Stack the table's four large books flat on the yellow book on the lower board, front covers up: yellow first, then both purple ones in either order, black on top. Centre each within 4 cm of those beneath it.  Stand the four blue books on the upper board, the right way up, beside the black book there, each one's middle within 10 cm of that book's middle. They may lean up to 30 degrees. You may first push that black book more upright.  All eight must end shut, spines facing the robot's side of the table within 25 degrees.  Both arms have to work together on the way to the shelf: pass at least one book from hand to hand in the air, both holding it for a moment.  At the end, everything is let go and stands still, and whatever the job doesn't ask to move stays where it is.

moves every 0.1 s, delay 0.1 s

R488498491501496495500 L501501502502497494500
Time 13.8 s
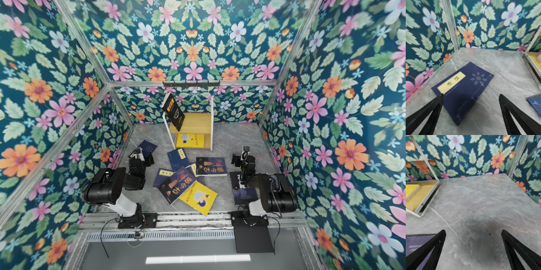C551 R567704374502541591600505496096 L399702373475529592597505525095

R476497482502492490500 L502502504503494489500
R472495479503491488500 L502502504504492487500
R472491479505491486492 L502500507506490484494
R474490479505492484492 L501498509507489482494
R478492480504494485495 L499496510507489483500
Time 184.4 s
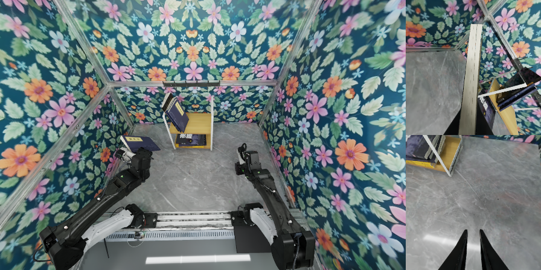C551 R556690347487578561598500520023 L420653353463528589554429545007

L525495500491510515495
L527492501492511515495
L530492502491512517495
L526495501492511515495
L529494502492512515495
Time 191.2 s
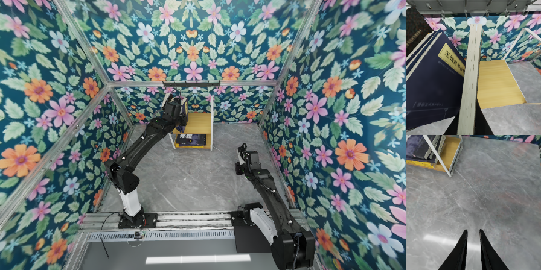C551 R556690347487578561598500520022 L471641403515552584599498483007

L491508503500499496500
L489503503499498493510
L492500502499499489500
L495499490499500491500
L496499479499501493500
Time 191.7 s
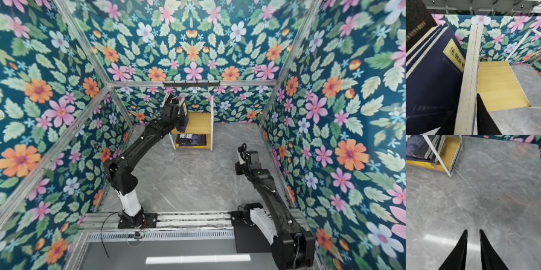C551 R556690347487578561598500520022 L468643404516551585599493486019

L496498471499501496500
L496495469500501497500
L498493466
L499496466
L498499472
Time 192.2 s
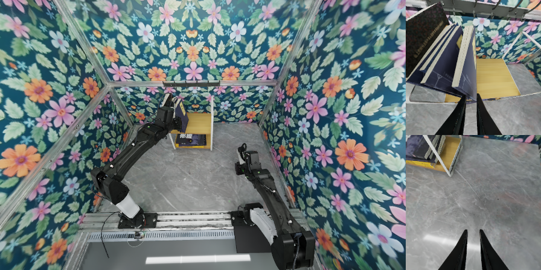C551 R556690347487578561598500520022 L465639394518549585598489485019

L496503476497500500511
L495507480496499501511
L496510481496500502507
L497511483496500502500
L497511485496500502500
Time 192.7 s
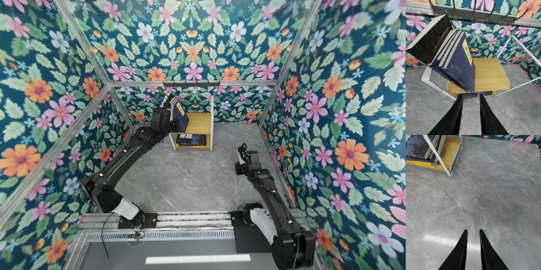C551 R556690347487578561598500520022 L464634386520547586598487484030

L498510487496499502500
L498511487496499502500
L498511487496500502500
L497510487496500502500
L497511490496500502500
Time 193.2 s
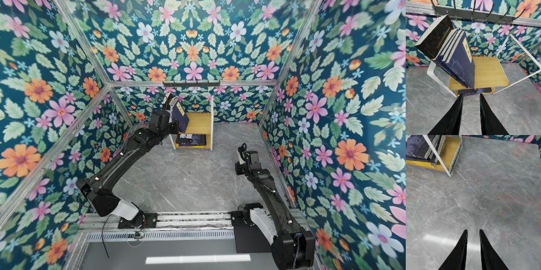C551 R556690347487578561598500520022 L464633382520548586598487485030

L499512492496500502500
L500514495496500502500
L500514496497500502500
L500513496497500501500
L500513496497500501500
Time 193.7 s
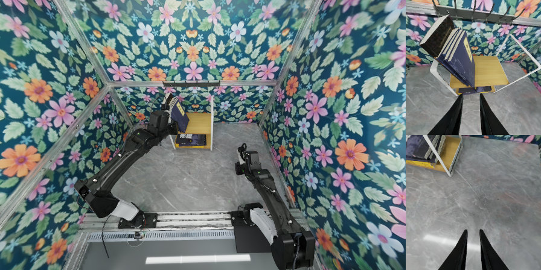C551 R556690347487578561598500520022 L463633381519549585598488485030

L500509497
L500505498
L500502499
hold
hold
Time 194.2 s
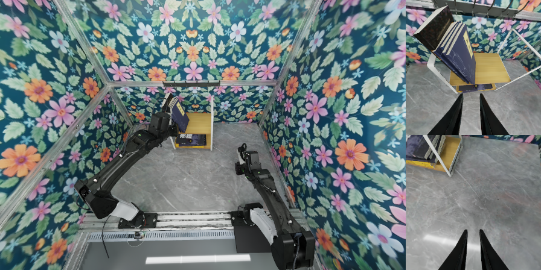C551 R556690347487578561598500520022 L463636380519550584598488485030

hold
hold
hold
hold
hold
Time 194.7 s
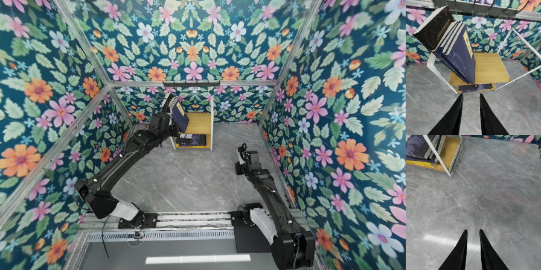C551 R556690347487578561598500520022 L463636380519551584598488485030

hold
hold
hold
hold
hold
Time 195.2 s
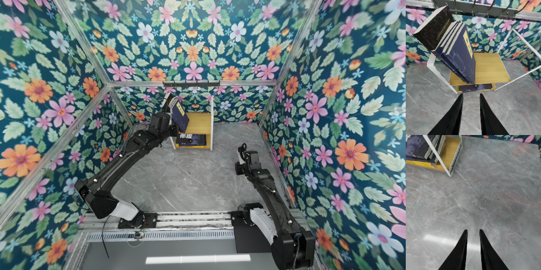C551 R556690347487578561598500520022 L463636380519551584598488485030

done
